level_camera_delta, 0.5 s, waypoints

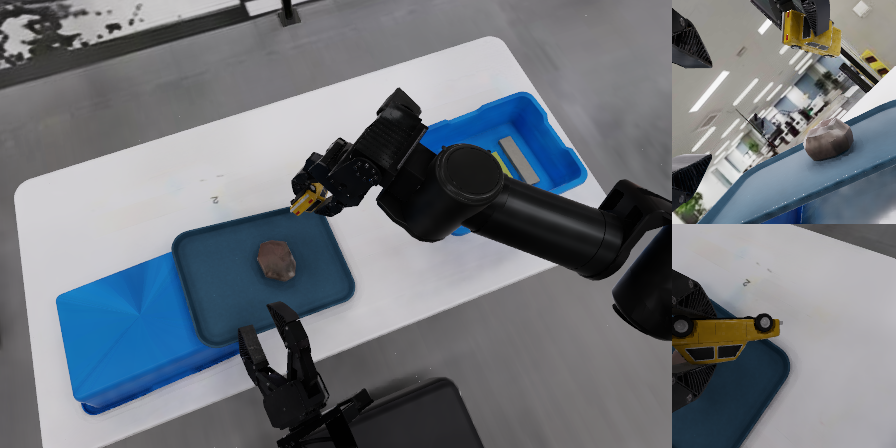R -41 632 285, -40 91 13, 73 41 -54, 39. L -118 642 89, -46 1 89, -64 69 -34, 75. Camera 817, 0 94 35, 100 0 0

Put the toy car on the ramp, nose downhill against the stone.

R476477461478525514461 L535494542504507527500
